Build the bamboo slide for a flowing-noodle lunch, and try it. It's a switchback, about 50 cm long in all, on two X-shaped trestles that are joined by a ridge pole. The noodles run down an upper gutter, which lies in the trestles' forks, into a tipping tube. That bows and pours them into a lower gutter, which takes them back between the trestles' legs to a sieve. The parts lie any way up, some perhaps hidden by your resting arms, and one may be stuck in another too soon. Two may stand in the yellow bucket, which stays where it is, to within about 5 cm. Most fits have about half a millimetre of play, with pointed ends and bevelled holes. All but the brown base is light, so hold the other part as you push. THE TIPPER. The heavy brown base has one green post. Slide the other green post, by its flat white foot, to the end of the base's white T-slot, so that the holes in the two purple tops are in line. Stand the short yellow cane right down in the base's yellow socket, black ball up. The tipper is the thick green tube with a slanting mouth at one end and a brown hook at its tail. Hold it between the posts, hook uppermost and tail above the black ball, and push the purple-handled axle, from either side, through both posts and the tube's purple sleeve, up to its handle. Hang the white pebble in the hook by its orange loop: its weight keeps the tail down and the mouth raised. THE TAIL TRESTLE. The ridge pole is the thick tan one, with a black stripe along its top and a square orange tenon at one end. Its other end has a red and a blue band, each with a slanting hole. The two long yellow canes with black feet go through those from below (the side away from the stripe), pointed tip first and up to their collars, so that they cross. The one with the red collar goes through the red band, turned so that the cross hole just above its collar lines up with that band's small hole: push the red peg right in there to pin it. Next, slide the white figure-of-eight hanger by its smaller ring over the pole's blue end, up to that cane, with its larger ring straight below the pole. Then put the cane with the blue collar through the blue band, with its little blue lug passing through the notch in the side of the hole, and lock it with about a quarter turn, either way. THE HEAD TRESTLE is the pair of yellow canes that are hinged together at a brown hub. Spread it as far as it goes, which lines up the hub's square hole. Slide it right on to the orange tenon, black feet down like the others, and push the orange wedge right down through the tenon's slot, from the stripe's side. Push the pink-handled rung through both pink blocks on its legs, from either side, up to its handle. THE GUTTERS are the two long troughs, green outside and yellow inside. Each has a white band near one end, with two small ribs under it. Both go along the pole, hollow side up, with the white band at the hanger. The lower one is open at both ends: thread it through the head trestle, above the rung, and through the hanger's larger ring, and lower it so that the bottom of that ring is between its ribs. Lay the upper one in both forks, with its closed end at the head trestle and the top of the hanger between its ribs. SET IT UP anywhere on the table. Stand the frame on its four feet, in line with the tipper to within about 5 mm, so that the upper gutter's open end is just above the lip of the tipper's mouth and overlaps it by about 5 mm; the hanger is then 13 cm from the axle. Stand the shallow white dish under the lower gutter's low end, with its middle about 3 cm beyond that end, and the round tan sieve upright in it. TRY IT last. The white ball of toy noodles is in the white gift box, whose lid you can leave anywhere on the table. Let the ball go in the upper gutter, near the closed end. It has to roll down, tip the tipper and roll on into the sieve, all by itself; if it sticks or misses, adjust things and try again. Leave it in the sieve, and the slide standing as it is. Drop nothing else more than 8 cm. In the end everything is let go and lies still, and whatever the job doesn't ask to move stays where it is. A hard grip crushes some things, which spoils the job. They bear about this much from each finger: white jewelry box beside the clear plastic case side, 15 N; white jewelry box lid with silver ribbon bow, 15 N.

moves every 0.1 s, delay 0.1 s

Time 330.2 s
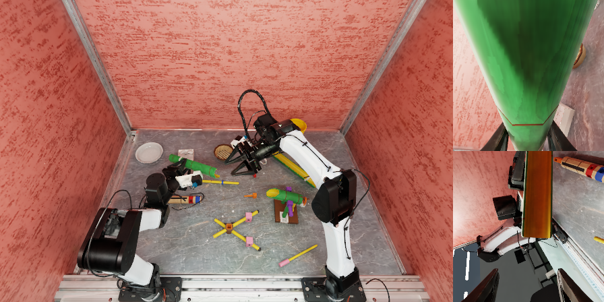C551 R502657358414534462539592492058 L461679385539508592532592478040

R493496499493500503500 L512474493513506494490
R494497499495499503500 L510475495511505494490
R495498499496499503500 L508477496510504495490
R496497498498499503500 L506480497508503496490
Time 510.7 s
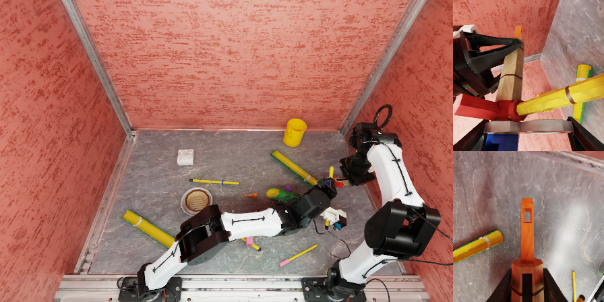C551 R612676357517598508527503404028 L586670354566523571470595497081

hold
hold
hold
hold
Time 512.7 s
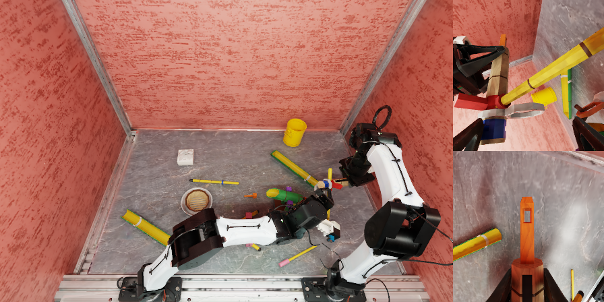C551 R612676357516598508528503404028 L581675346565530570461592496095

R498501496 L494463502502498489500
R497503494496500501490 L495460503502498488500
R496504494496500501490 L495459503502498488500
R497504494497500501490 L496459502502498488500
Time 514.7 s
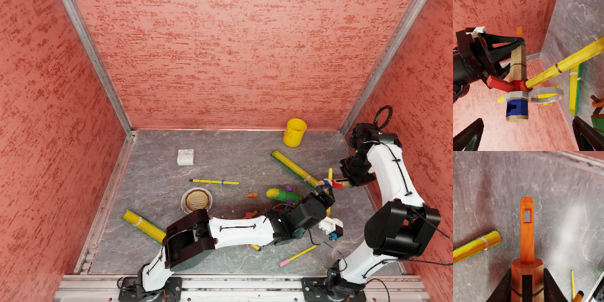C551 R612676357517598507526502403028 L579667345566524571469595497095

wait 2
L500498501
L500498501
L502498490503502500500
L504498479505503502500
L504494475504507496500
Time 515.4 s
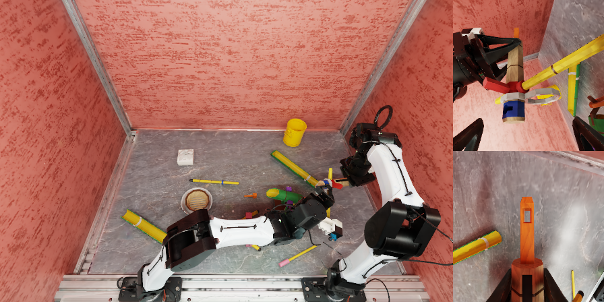C551 R612676357517598507526502403028 L579667345566524571468595498095

L504490472502511490500
L498486480499513483500
L494474486498513477500
L494457489497514472500
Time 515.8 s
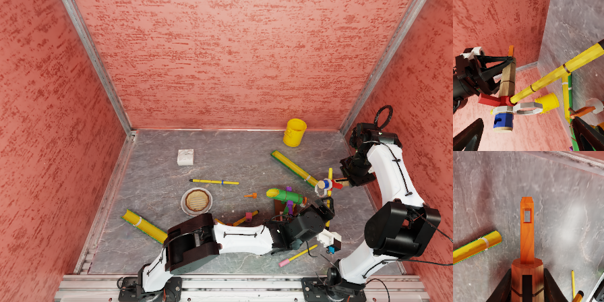C551 R612676357517598507526502403028 L580674337572523565469595500095

L496444490496514468500
L501440490495516468500
L505444488493518470500
L508455483494521475500
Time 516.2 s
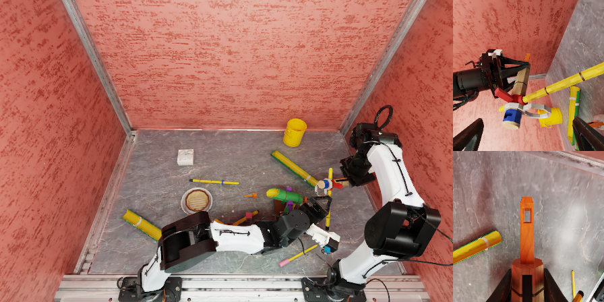C551 R612676357517598507526503403028 L580668335583510556490599497095

L509464479496522478500
L503466473502523481500
L497468470507522483500
L488468469512521485500
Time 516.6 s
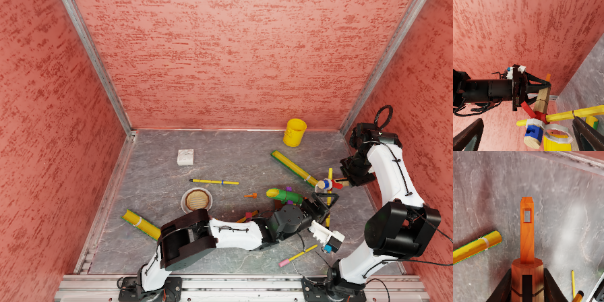C551 R612676357517598507526503403028 L584660331592495539508599493095

L482462470517519485500
L475455470521517484500
L470447469524515483500
L466441467525514481500
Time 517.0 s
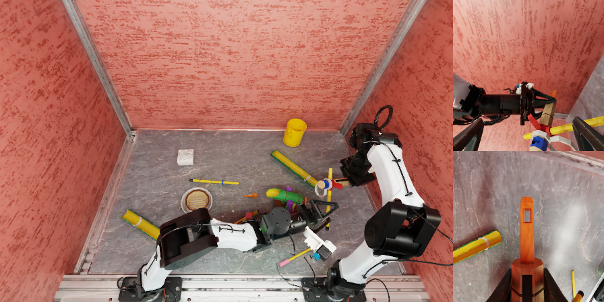C551 R612676357517598507526503403028 L580657323597483520517599504095

L464441466526513481500
L466449481521506483500
L469457496515500485500
L473464517507492488500
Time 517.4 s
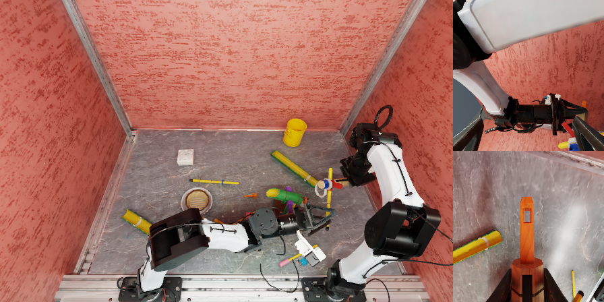C551 R612676357517598507526503403028 L574647316595469507529594518095

L476468531500487489500
L480473525498488492500
R493494501500496501490 L481475528495487492500
R486488502501492502490 L481474531493486492500
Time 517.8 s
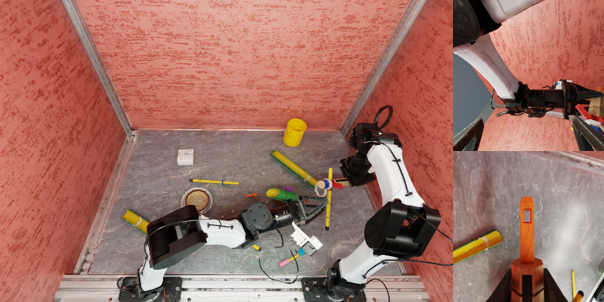C551 R612676357517598507526503404028 L570643324592463516533592522095

R478481503502486504490 L483471538492485493500
R473475503503482505490 L485466543491485495500
R470477503504480505490 L492458542492490500500
R469483502503480506490 L498455539493494505500
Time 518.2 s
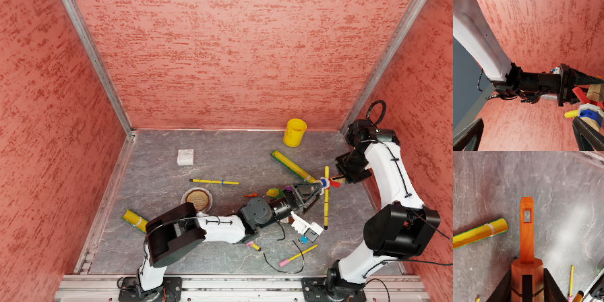C551 R606672359512599512538506408028 L568640335588463531532593519095

R474489501502482505490 L500460531494497508500
R474494503502482505490 L499463526492500512500
R473497504503481506490 L498469523491503517500
R475497504504483505490 L497474518491504517500
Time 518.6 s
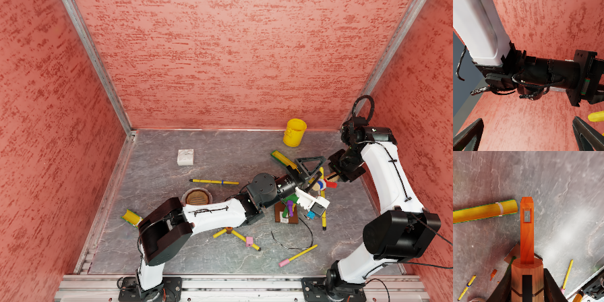C551 R597669359505599515553510416028 L569628348588471538525596516095

R474501505504482505490 L487471515490504518500
R472505506504481506490 L480472511488505519500
R477506506504484505490 L481478504489505516500
R476510507504484505490 L473478500488504515500
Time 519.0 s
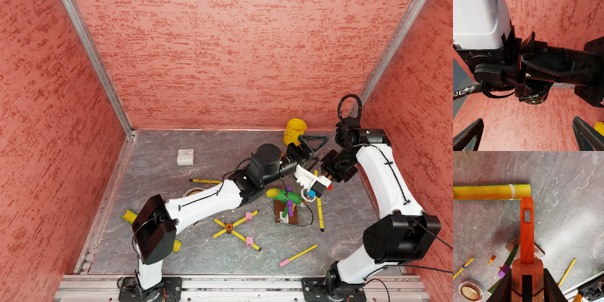C551 R589670359497598518566515427028 L568619356591488539510599507095

R475513508505483505490 L468482496487504516500
R475515509505483505490 L468487495487503515500
R478516509505485505490 L467487494489502512500
R481515510506487504490 L468491490490502510500
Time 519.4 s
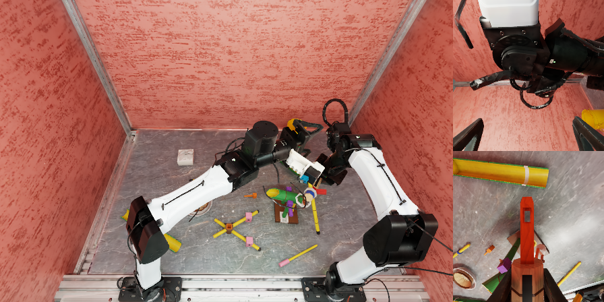C551 R582675359490598518576519438028 L561614359592505538496600497095

R482514510506488504490 L471492489490502509500
R485510510506490504490 L467491489490501509500
R488506510506492504490 L462489490489499509500
R492502509505494503490 L454490488488498510500
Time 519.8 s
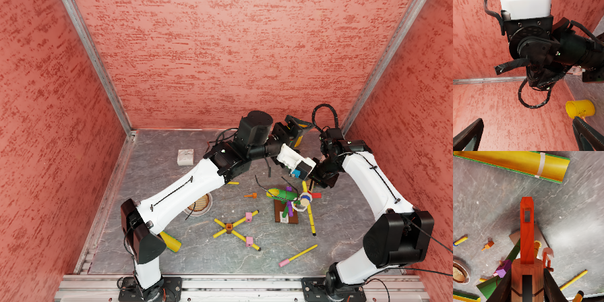C551 R578681360485597518581523446028 L555615360591519538485598487095

R494499507504496502490 L449491486486497512500
R496498506503497502490 L445497488484496512500
R497498504502498501490 L444502490483496512500
R497498504502498501490 L453514501483496510500
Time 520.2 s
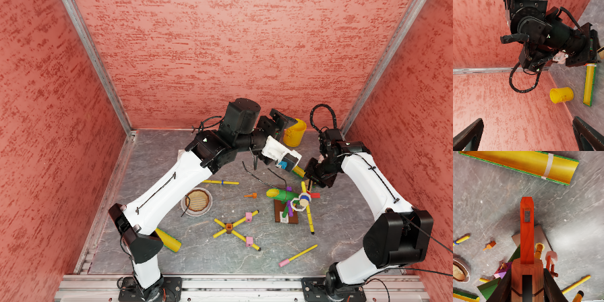C551 R577681361484597520582525449028 L542614361585533541476594474095

R497499503 L463521510484497507500
R498499503 L476520509487499504500
R498499502 L485526511487501503500
L491532513486502502500
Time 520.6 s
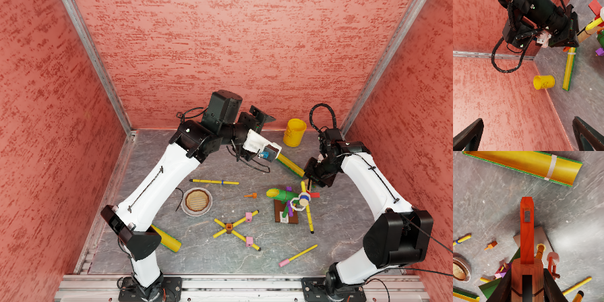C551 R576681362483596521583526450028 L529619367579545541471587460095

L493535515486503502500
L492540515485503502500
L491544512484504502500
L491546509483504502500
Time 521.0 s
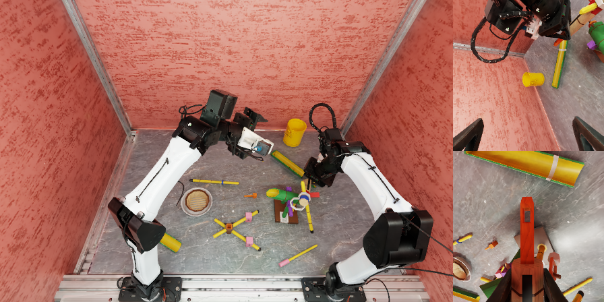C551 R576681362482596521583526450028 L526629374578551537470582451095

L490546508482504501500
L489544507482504500500
L488544505482504499500
L486544504481503499500
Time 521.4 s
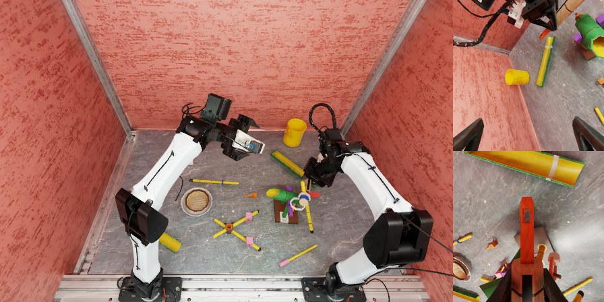C551 R576681362482596521583526451028 L522642380576558530469573439095

L485543503481503498500
L485542503481503497500
L483542501480502496500
L481542500480502496500
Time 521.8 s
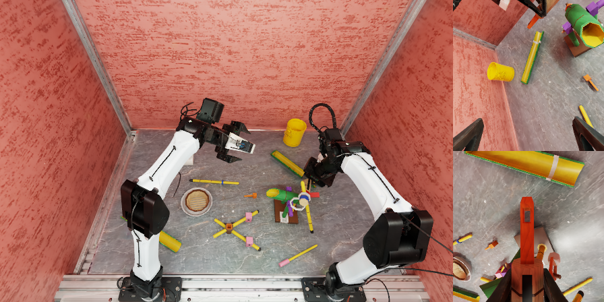C551 R576681362482596521583526451028 L516656384576562522470562428095

L481539498480502495500
L481538498481501496487
L480538497481500496488
L480537495482500496493
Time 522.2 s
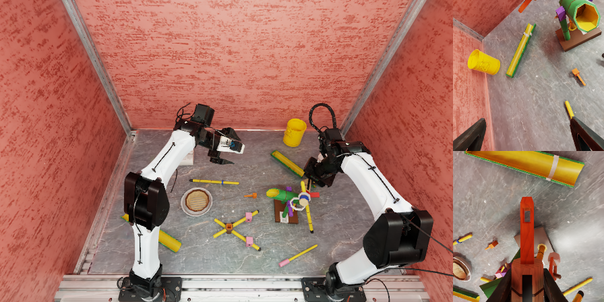C551 R576681362482596521583526451028 L508670389576564514474549417083

L479537494482499497482
L477538494482498498482
L477537494483498498491
L476538492483497498480
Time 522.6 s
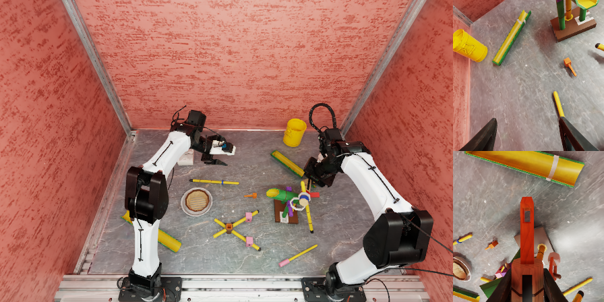C551 R576681362482596521583526451028 L500682391575566509479537409066

L475538491483497499480
L475537490483496499489
L475536489483496499481
L474536487483496498481
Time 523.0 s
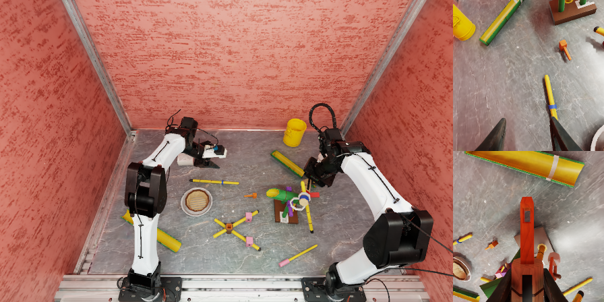C551 R576681362482596521583526451028 L492692392573568507484526405042

L476534486484496498489
L484525486487498497500
L488520484488499497500
L491516484489499497500
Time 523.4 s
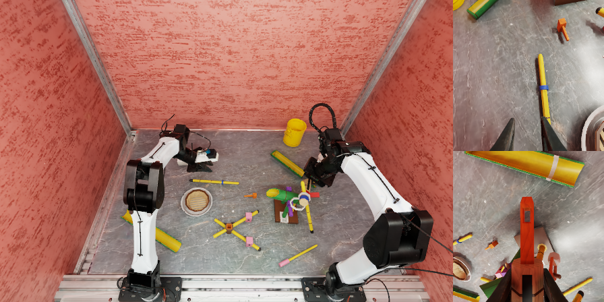C551 R576681362482596521583526451028 L484702391571570504490516402028

L491516483489499497500
L491515484489499496500
L492514485490499496500
L494511485490500496500
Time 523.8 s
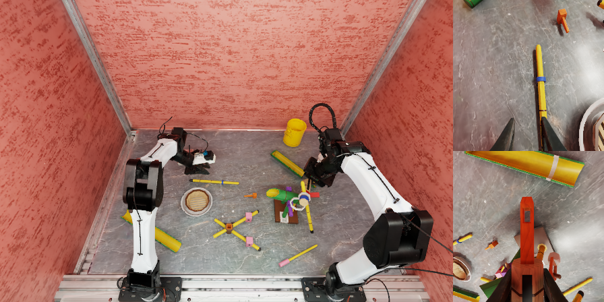C551 R576681362482596521583526451028 L480707391571571502493511401028

L496510484491500496500
L496508485491500496500
L496508485491500496500
L497507485492500496500
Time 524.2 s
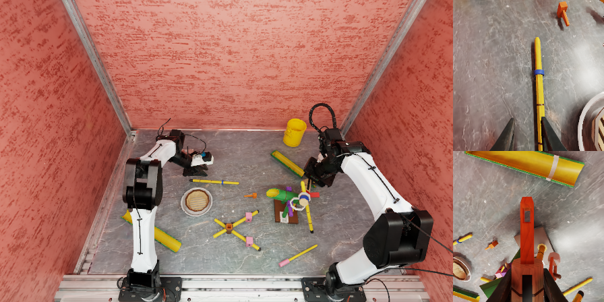C551 R576681362482596521583526451028 L478709390570571501494508401028

L498505485492500496500
L500503485493500496500
L501502486493501496500
L502502486494501496500
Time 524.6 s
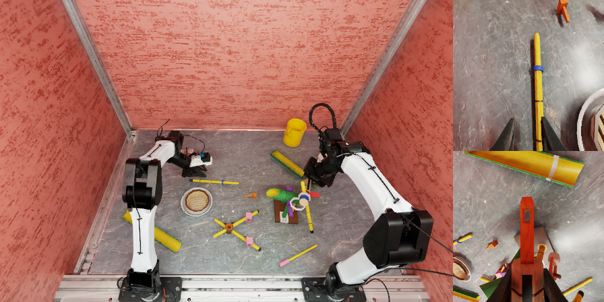C551 R576681362482596521583526451028 L477710390570571501494507400028

L502501487494501496500
L502501487494501496500
L501500489494501496500
L501500491496500497500
L501500495497500498500
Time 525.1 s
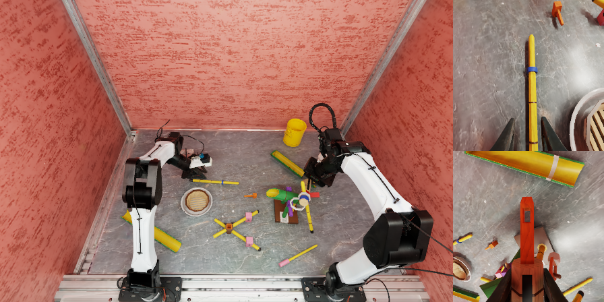C551 R576681362482596521583526451028 L477710388572570498494503400028

L501499498
L501498501
L501498502
L501498503
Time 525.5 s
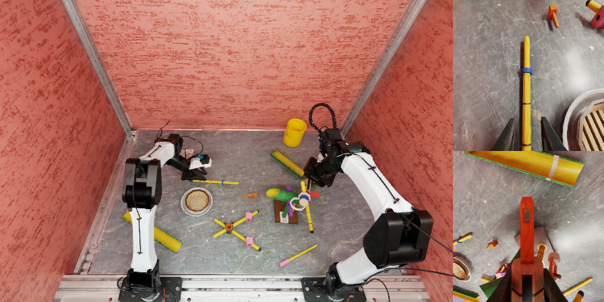C551 R576681362482596521583526451028 L477711386573568496494500400028

L500499503
L500499503
L500499503
L500499502
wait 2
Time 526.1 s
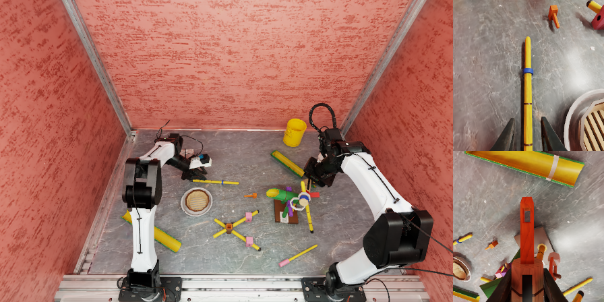C551 R576681362482596521583526451028 L478710386573568496494501400028

hold
L508508500
L514514499
L517519499
L515518495
L513518496
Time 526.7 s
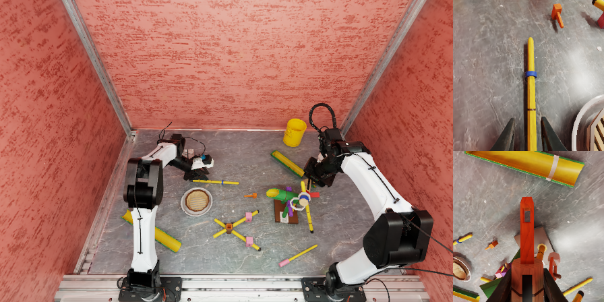C551 R576681362482596521583526451028 L480713387573568497494503400028

L510515497
L508515498
L509515497
L509514496
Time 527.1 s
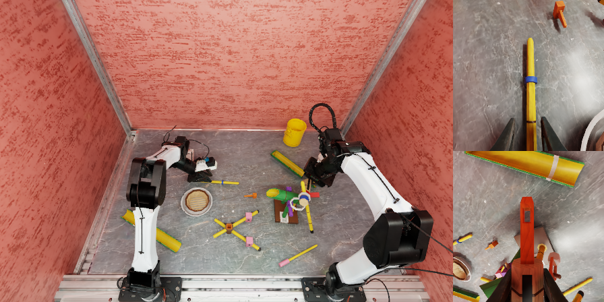C551 R576681362482596521583526451028 L483716387573568497494502400028

L508514495
L508514495
L506513495
L504511495
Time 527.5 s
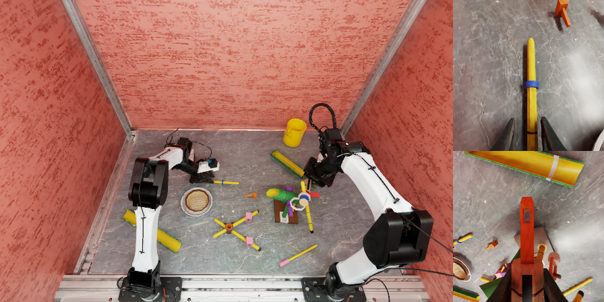C551 R576681362482596521583526451028 L486718387573568497494503400028

L503509495
L502507495498500502488
L502507495498500502488
L501507495498500502493
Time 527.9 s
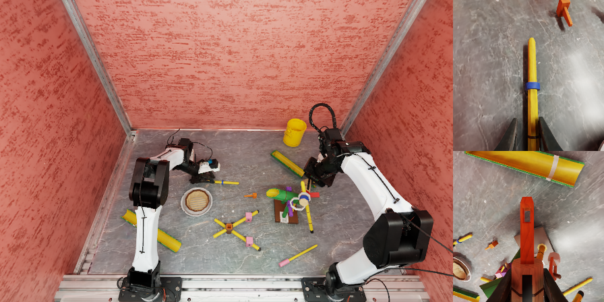C551 R576681362482596521583526451028 L486719387573568497494503400017

L501507495
L500507495
L499506497
L499503499500500501493
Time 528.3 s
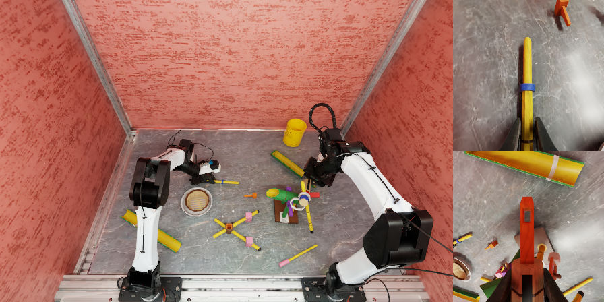C551 R576681362482596521583526451028 L487720386573568496494501400017

L499501500500500501493
hold
hold
hold
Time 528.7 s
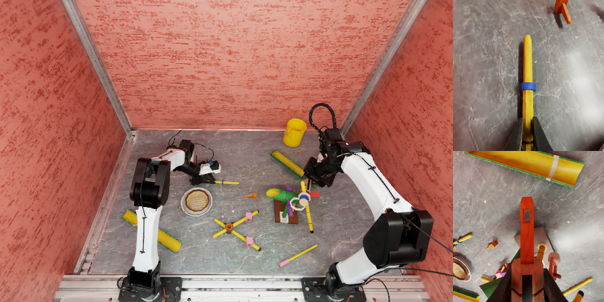C551 R576681362482596521583526451028 L487720386572569496494501400011

hold
L499500500500500500489
L499500500500500500489
L499500500500500500490
hold
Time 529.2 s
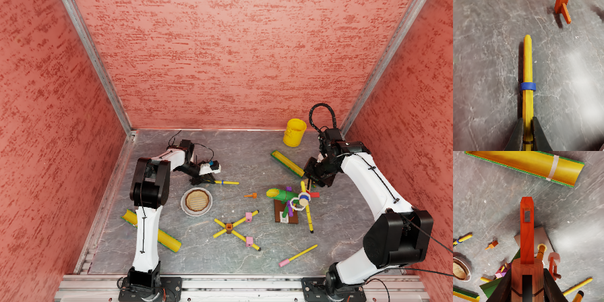C551 R576681362482596521583526451028 L487720386572569496494501400010

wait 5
R491499505501498501490 L501489500
R482497509503496502490 L502478499
R477496511504495503490 L504465497500501499490
R476495515504496504490 L507453496500501498490
R484496515504498504490 L515442493501502495491
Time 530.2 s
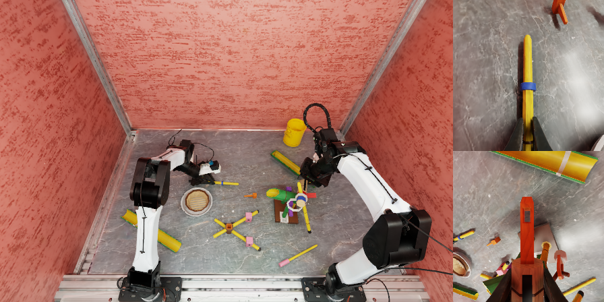C551 R572681362481596521585527455028 L486720384572569494494497400010

R490498514503499503490 L521435489501503493491
R495501511 L523437487500503492491
R496502510 L527441482498503489491
R496502510 L529445477495503488491
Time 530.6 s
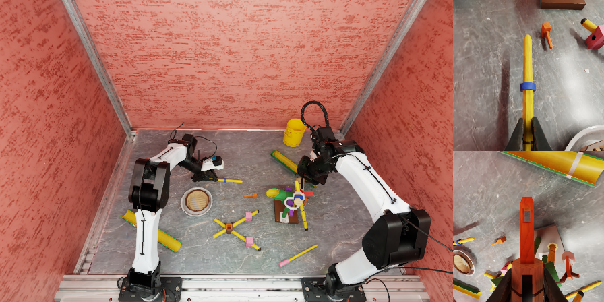C551 R569679364480595524585529457028 L490709381572568491491496400010

R496502510 L529449477495503488491
R497501508 L531450473494504487491
R498500505 L533450471494504485491
R499498502 L531452471494504485491
